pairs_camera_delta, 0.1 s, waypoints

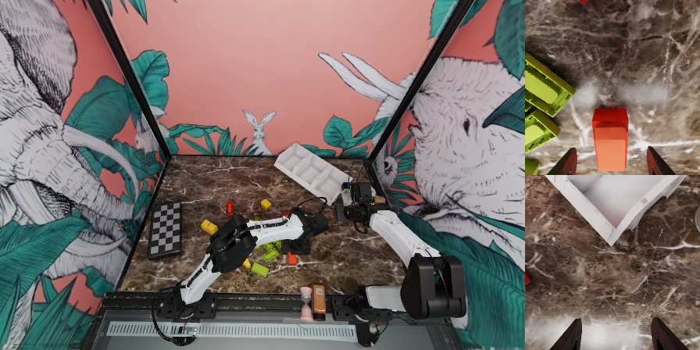R 329 156 883, -3 18 98, 100 -3 4, 57. L 122 306 850, -2 63 78, 100 3 1, 56. Camera 894, 1 -63 -77

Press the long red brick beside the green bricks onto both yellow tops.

R: position x=+0 y=+1 z=+1 rotation rx=-0.4 ry=+0.0 rz=+0.0 grip=-1 | L: position x=-2 y=+16 z=+15 rotation rx=-0.2 ry=-0.5 rz=-0.4 grip=+1
